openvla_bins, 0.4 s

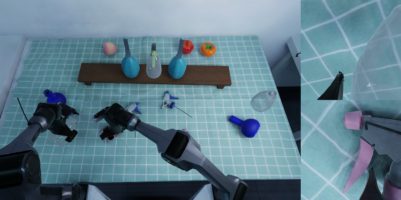R -158 152 859, -12 48 87, 75 -53 39, 46. L -397 148 831, -23 49 84, 88 47 -4, 98. Camera 857, -2 -43 -90

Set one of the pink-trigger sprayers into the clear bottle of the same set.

128 128 128 128 129 127 5 128 128 129 129 127 128 150
